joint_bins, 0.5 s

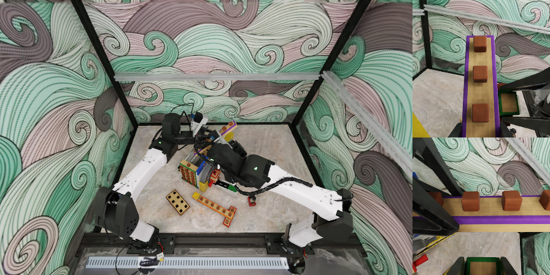R joints 63 90 96 -49 57 -2, 295 -30 351, 93 -2 -37, 22 -77 60, 32. L joints -21 86 75 0 63 1, 329 23 356, 12 -99 -10, -98 -13 17, 31. Camera -116 52 876, 65 1 -76, 0 -100 -1

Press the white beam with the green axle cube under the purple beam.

128 128 127 129 128 127 0 128 128 128 128 128 128 0
